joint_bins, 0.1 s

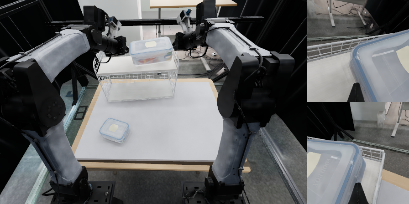R joints 3 114 113 -36 -29 -2, 546 -116 290, 67 52 -53, 45 -85 -27, 0. L joints -7 109 105 -33 22 -9, 528 100 280, 69 -46 -57, -31 -89 34, 0. Camera -55 -34 585, 65 2 -76, 1 -100 -2

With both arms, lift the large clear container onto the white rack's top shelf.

128 128 123 132 128 129 0 128 128 124 130 128 128 0
